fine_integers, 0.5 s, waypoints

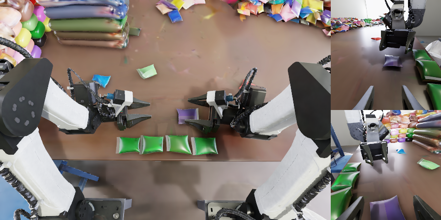R 293 -76 52, 17 98 -7, 99 -17 -1, 70. L 292 61 51, 14 -99 -10, -99 -14 -1, 39. Camera 55 1 565, 42 0 -91, 2 -100 0
29321,-7605,5226,-13929,-11626,-12846,7047,29229,6086,5081,13838,-12144,12635,3928

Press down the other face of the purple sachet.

29127,-7675,5990,-16193,-10787,-11802,7116,32507,10564,6332,17895,-13515,12817,7107
